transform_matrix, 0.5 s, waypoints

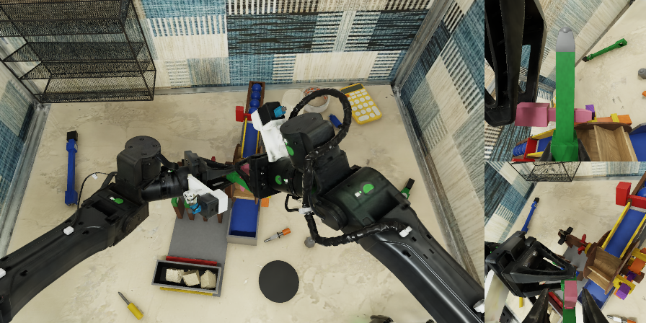R 311 -66 288, 53 59 -62, 41 -81 -42, 33. L 325 -33 232, 24 -94 -26, -58 8 -81, 20. Camera 19 -46 827, 49 -2 -87, -5 -100 -1
right matrix: 0.744 0.411 0.527 0.311 0.033 -0.810 0.586 -0.066 0.667 -0.419 -0.616 0.288; gripper: 0.033
left matrix: -0.780 -0.580 0.235 0.325 -0.341 0.078 -0.937 -0.033 0.525 -0.811 -0.259 0.232; gripper: 0.020

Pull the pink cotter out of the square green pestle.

right matrix: 0.756 0.401 0.517 0.312 0.037 -0.815 0.578 -0.066 0.654 -0.418 -0.631 0.279; gripper: 0.034
left matrix: -0.780 -0.579 0.235 0.325 -0.341 0.079 -0.937 -0.033 0.524 -0.811 -0.259 0.232; gripper: 0.000
